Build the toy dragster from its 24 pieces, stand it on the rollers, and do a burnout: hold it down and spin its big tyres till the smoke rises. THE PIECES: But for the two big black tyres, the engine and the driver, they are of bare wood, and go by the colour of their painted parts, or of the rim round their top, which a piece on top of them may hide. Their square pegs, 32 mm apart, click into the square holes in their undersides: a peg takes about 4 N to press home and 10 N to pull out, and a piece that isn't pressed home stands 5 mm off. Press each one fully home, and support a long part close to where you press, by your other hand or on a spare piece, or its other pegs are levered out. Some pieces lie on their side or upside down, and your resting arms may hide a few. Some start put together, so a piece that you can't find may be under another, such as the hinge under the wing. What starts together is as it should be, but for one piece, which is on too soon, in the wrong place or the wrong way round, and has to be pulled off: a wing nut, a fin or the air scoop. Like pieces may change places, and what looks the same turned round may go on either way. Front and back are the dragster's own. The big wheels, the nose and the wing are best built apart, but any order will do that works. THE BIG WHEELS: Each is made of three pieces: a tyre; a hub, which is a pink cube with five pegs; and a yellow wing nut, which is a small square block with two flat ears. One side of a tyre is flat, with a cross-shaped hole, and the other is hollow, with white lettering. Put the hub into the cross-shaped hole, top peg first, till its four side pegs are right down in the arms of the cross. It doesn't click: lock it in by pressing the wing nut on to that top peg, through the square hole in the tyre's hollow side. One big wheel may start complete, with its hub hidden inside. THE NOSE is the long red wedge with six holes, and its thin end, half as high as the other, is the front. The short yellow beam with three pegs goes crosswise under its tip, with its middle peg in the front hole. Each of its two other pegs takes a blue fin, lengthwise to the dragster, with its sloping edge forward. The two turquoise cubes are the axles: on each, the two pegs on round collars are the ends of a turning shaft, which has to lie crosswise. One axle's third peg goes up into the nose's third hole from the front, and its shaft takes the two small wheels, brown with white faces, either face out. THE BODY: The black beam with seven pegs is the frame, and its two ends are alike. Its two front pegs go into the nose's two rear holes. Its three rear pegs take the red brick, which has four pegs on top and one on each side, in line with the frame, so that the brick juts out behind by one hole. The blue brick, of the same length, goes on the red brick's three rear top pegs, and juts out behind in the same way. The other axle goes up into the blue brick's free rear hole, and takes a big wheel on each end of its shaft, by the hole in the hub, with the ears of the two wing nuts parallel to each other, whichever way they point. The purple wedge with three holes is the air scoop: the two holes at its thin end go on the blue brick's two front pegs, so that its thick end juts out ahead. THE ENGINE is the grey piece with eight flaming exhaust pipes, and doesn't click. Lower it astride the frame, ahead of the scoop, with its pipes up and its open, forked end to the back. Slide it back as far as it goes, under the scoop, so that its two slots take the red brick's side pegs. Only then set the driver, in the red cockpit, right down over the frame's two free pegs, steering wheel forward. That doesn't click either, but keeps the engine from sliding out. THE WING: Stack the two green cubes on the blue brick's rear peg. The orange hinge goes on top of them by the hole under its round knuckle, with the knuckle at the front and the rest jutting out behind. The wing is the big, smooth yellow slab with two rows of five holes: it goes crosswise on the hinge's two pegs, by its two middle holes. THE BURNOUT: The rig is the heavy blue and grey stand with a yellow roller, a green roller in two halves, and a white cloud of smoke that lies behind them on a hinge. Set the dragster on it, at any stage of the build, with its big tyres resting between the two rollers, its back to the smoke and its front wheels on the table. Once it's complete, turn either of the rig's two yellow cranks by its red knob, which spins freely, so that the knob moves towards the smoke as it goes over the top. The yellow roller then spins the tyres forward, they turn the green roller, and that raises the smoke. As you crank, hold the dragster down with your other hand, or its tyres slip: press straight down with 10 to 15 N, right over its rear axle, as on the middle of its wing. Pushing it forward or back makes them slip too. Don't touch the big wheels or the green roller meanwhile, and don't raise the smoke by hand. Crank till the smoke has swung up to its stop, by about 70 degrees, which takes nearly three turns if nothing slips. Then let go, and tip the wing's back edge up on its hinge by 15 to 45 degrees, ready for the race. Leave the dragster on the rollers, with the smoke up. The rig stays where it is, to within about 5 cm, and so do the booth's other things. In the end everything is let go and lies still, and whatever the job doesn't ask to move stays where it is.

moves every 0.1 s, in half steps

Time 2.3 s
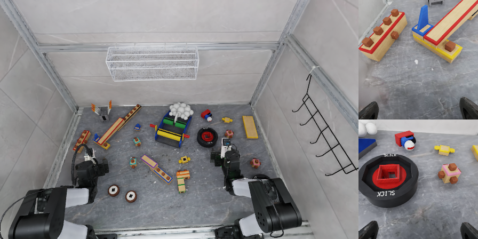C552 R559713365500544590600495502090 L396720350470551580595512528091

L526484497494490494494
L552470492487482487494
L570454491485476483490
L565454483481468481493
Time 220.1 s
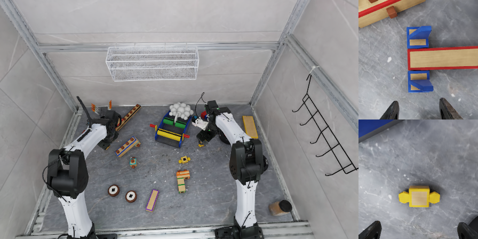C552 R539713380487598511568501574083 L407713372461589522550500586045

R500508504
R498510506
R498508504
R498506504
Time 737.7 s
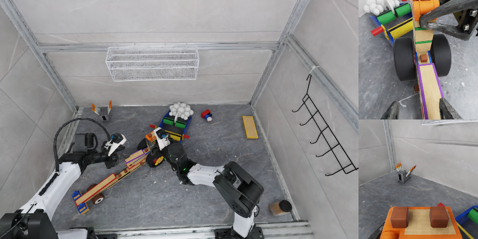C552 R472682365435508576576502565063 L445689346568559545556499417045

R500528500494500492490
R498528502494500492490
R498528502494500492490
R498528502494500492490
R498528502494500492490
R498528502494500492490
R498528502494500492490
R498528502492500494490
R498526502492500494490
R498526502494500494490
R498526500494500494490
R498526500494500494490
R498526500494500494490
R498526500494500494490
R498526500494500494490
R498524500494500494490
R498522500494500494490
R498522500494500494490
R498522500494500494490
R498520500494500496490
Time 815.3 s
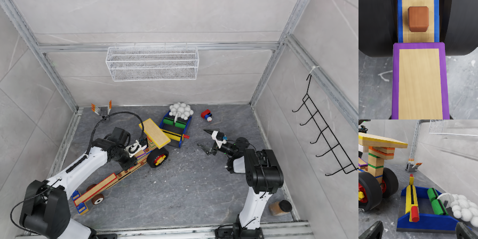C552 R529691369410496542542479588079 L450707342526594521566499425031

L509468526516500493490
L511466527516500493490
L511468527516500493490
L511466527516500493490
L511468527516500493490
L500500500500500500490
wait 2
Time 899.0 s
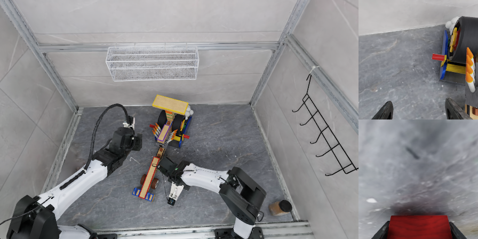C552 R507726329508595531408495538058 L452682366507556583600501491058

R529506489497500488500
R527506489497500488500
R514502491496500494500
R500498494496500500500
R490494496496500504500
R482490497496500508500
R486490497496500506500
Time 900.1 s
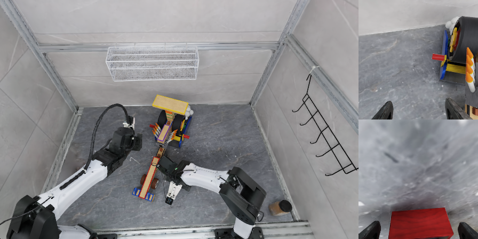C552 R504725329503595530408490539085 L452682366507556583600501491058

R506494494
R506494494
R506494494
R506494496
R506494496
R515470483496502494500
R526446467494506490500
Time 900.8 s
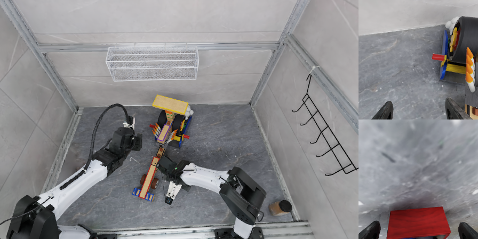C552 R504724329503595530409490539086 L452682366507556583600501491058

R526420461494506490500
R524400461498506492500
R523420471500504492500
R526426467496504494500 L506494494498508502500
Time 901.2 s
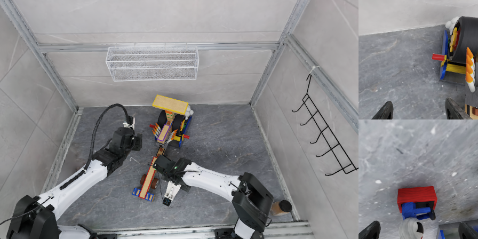C552 R502712324502596530409489540086 L452682366507556583600501491058

R528428463490504496500 L515486487498516506500
R525438469492504498500 L513486487498516506500
R522442495491504514500 L517476485498520506500
R525452517491504526500 L519468483498522506500
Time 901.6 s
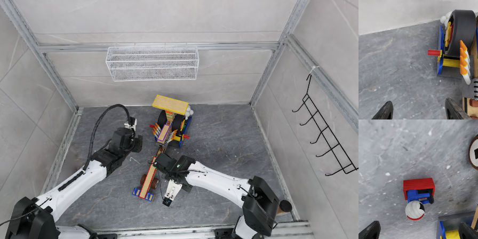C552 R503704323499596527411487543086 L453682364511558580599503484058

R527458529486508535500 L531460477498534508500
R529460531486508541500 L537456472498542508500
R521470521484508543500 L544458466496548510500
R517478515482506545500 L546464464494552510500
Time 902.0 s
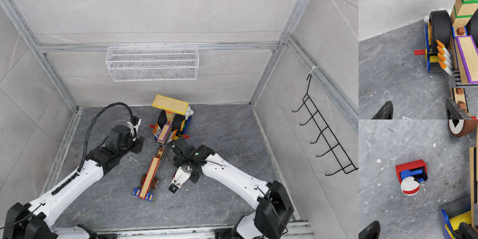C552 R509698331482595524420472553086 L458677361523560576594506466058

R513482517482506547500 L550478464491554512500
R509484518484506549500 L550490464489554514500
R507482518486508551500 L552498462489554514500
R503480518486508551500 L552500462487556513500
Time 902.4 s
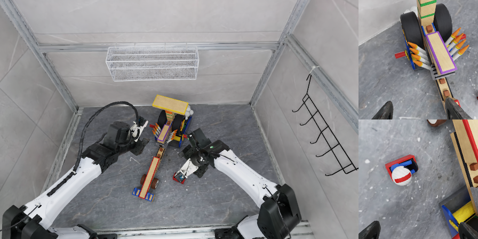C552 R513697336463591519434460563086 L465673357538564567582510444058

R499480514486508545500 L554510460487556513500
R496480508488506542500 L556514458487558513500
R494482502488506536500 L556520454487558511500
R498486502486508533500 L558520453487558511500
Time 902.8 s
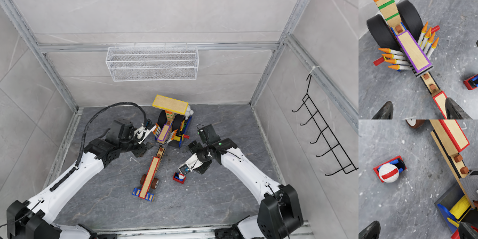C552 R514695340449584517446453569086 L471674352549570552565511425058

R504488510482512539496 L556522452487558511500
R509492518478516545500 L552522454490558510500
R511492523478516551500 L550526456490556510500
R507490522478516553500 L546528454488556509500
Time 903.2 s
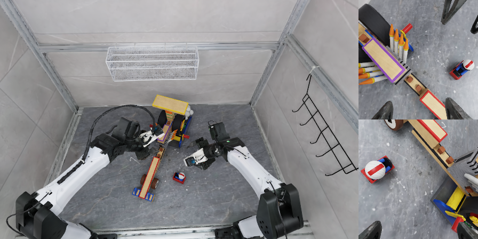C552 R518694345436574518463449578083 L478677347556574536543511410058

R503486522479514555500 L548532454488556509500
R503480522479512557500 L546534452488556509500
R505478524481512557500 L546542450486556509500
R507478524481512557500 L544546450486556509500
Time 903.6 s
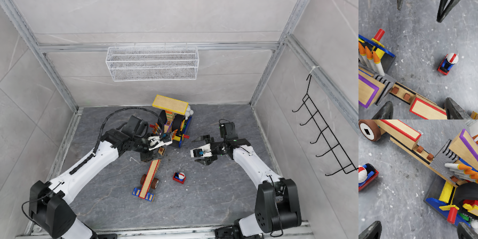C552 R521693351422559521484449585083 L485682343559578519519510402058

R507478522481512557500 L542552452486556509500
R507476524481512559500 L540556450486556509500
R509474524481510557500 L540558450486556509500
R511472527481510557500 L540560448484556509500
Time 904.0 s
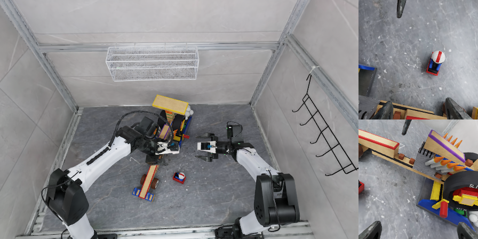C552 R523692357412541526505455589083 L492690339557582501492507401058

R513474527483510557500 L536562456486550509500
R515476527483510555500 L530564461486544509500
R515482527486510551500 L519560469488534507500
R515480529488508549500 L515552475488528507500
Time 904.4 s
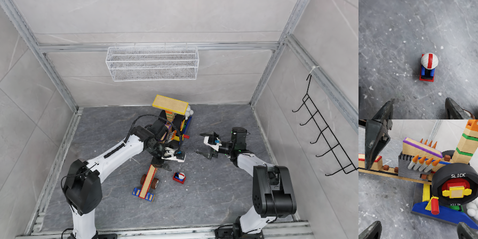C552 R526693362408521532524468592083 L496700336551585489473504404058

R515482527492508544500 L515546477488522505500
R515480525494510536500 L517540477488518505500
R511474515501506524500 L511530476488514503500
R511472513503508520500 L509528476488508503500
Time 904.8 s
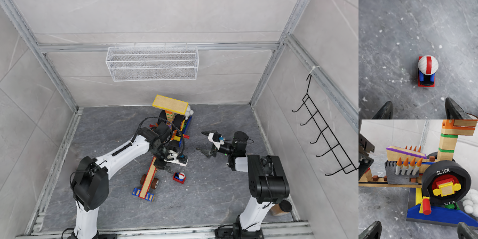C552 R527693366407508536534478591083 L498705335548586485465503406058

R513482515503510516500 L507526478488506501500
R514494511499508512500 L507524478488504501500
R516500511497510512500 L509528478488504501500
R515498513500512510500 L507534476488502503500
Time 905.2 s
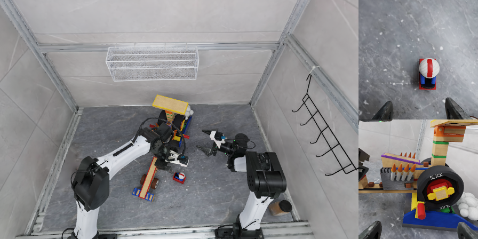C552 R528692368408502538537480591083 L500705335549586485464504407058

R515502513498512510500 L505534476486502503500
R514502511498510510500 L501530478486502505500
R508500504502506506500 L499526480486500505500
R500498500508504502500 L497522480486500503500
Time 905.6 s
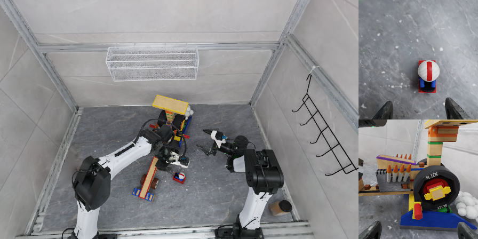C552 R529692369408499540540482590083 L500706335549586484464504407058

R500498498508504498500 L497520482486500503500
R500500498506504498500 L497522480486500503500
R504504500 L497522480486500503500
R504504500 L497522480486500503500
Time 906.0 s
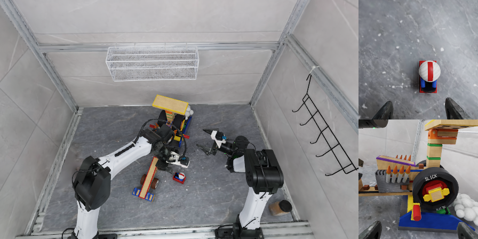C552 R529692369409498540540480589083 L501707335549586485464504407058

R504504500 L497520480486500505500
R504504500 L497520478486500505500
R504504500 L495520478486500505500
R504502500 L495522478486500505500
L495522480486500505500
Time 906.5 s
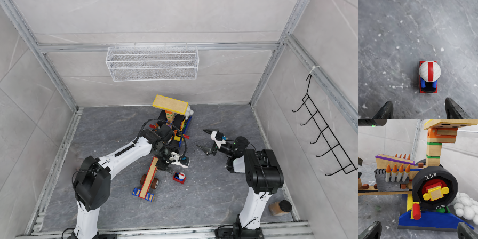C552 R529692369409499542541479589083 L501707335549586485464504407058

L495520480486500505500
L495520480486500505500
L495520480486500505500
L495520480486500505500
L495520480486500505500
L495518480486500505500
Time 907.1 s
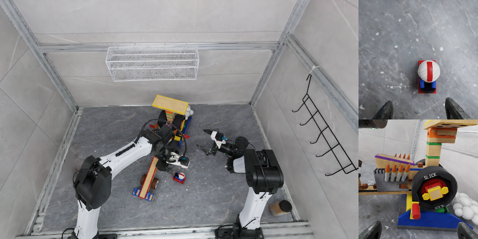C552 R529692369409498542541479589083 L500708334548586483463502407058

L497512482488500503500
L501504486492500500500
L502500490494500498500
L502500490
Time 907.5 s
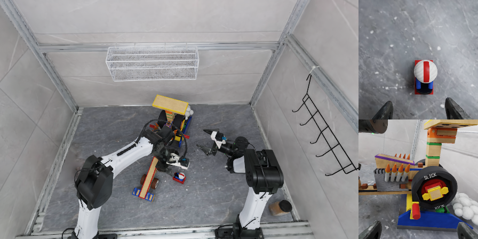C552 R529692369409498542541479589083 L500709334547586482463500407058

L500500490
L500500490
L500500490
L500500490
L500500490
L500500490
L500500490
L500500492
L500498494
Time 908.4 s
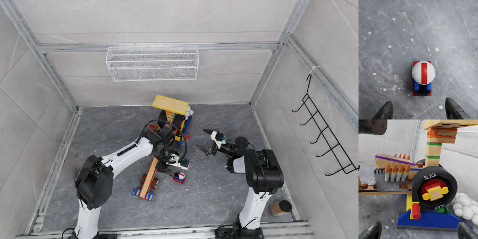C552 R529692369409498542541479589083 L500709333547586480463499407058

L500498496
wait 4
L504514494500498502500
L506530490
L515542489
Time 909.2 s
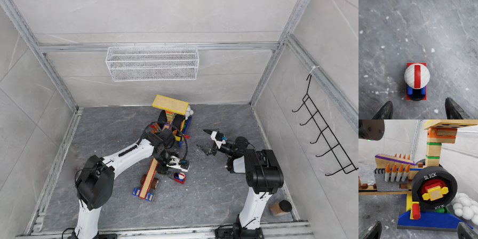C552 R529692369409498542541479589083 L500712330546586478464495407058

L522544495506500500500
L530540503508500498500
L530542507506500498500
L524536509506498498500
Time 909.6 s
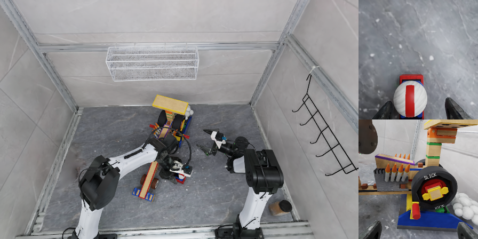C552 R529692369409498542541479589083 L504718327546586477462495407058

L518532511506498498500
L516526511506498498500
L516522511506498498500
L512518511506498500500
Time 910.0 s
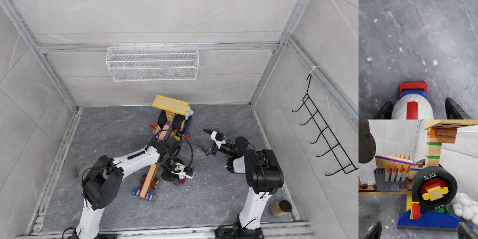C552 R529692369409498542541479589083 L506721327547585477463496407058

L510518508
L510520510
L508520510
L508522510
